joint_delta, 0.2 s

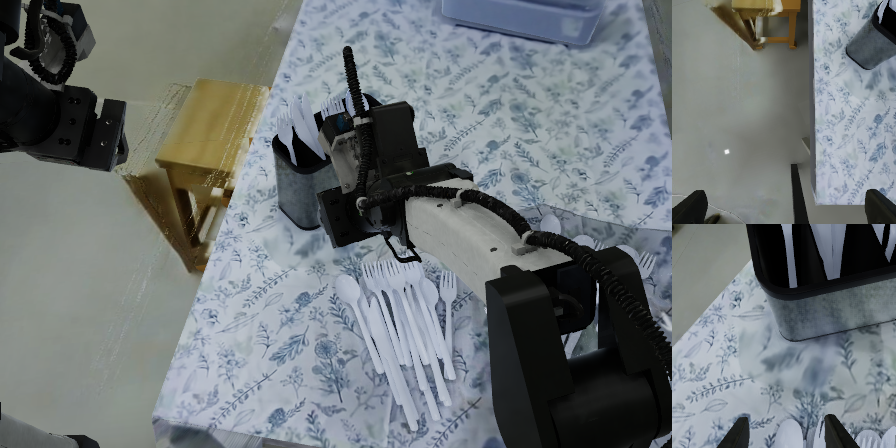R joints 29 101 72 -21 -11 -5, 393 25 127, 46 47 -75, 63 -77 -9, 43. L joints 13 78 99 -83 5 11, 282 278 303, 48 2 -88, 2 -100 -2, 94. Camera -143 -79 777, 62 13 -78, 20 -98 0

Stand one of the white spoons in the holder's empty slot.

R525528577311568533501
